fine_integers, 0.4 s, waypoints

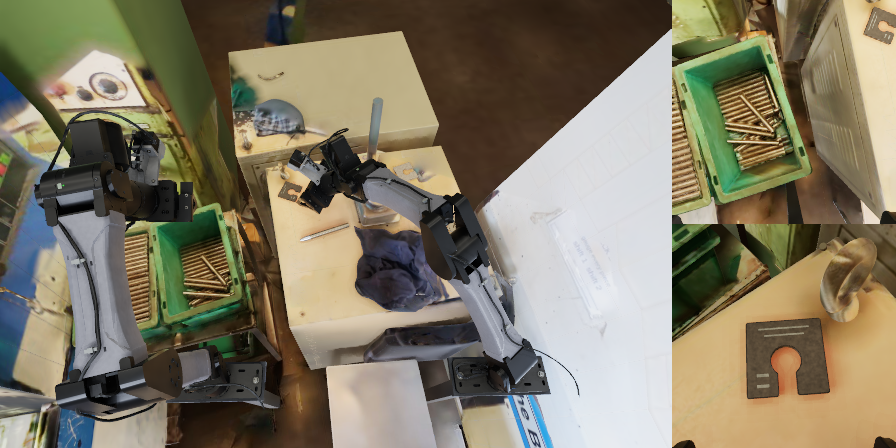R 465 115 51, 30 63 -72, 90 -44 -1, 82. L 276 353 303, 45 -1 -89, -1 -100 1, 92. Camera -89 45 908, 46 0 -89, -2 -100 -1
46511,11458,5116,-21991,-13702,-8755,8205,27631,35256,30278,30429,-67,7248,9200

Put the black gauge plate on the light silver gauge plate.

46621,12075,5043,-21597,-13876,-8820,8178,27629,35254,30280,30428,-67,7249,9200
